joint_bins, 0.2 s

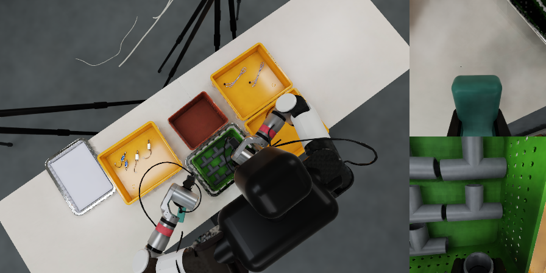R joints -72 -38 86 -125 -48 90 15, 157 -90 87, 1 -13 -99, 6 -99 13, 23. L joints -24 65 -41 -130 43 92 75, 163 261 84, 1 0 -100, -74 -68 -1, 28. Camera 244 81 1271, 9 -6 -99, -58 -81 0

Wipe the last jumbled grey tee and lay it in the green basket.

128 128 128 128 128 128 128 0 133 127 126 129 123 124 126 0
